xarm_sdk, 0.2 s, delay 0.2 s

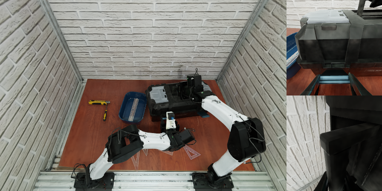R 473 -164 214, 77 25 -58, -58 -9 -81, 23. L 301 -83 119, 95 14 -28, 14 -99 -1, 48. Camera -118 53 878, 62 0 -78, 0 -100 0
right.set_servo_cartesian([473.3, -163.9, 213.9, -125.6, 4.4, -75.2])
right.set_gripper_position(216)
left.set_servo_cartesian([300.5, -82.7, 118.8, -177.4, -73.9, 5.4])
left.set_gripper_position(459)

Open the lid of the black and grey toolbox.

right.set_servo_cartesian([494.4, -160.5, 242.7, -129.0, 5.3, -75.0])
right.set_gripper_position(106)
left.set_servo_cartesian([300.1, -83.6, 116.1, -177.9, -73.5, 5.8])
left.set_gripper_position(420)
